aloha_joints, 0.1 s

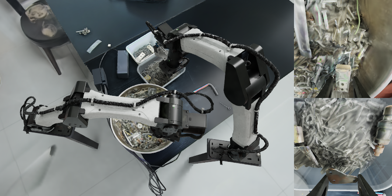R joints 44 123 99 -65 0 -2, 298 -94 64, 1 2 -100, 72 -69 0, 46. L joints -88 141 136 -84 0 -79, 20 -94 95, 0 -2 -100, -15 -99 2, 32. Camera -118 -46 770, 37 5 -93, 14 -99 0
[-1.527, 2.462, 2.379, -1.469, 0.003, -1.373, 0.34, 0.775, 2.146, 1.721, -1.126, -0.003, -0.034, 0.49]

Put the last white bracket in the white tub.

[-1.528, 2.462, 2.374, -1.465, 0.003, -1.371, 0.00, 0.776, 2.184, 1.738, -1.128, 0.000, -0.033, 0.01]
